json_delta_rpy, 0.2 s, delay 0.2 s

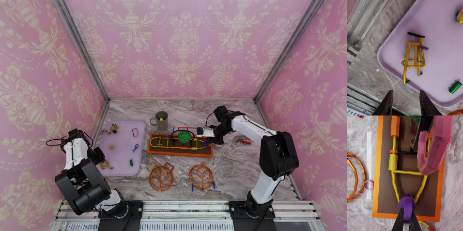R 322 -134 97, 1 41 -91, 100 0 1, 9. L 191 446 98, 4 1 -100, 66 -75 2, 37. Camera -120 58 882, 63 0 -78, 0 -100 0

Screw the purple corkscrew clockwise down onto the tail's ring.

{"right": {"position": {"x": -0.5, "y": 0.5, "z": -0.6}, "rotation": {"roll": 2.1, "pitch": 0.1, "yaw": -16.4}, "grip": 0.00}}
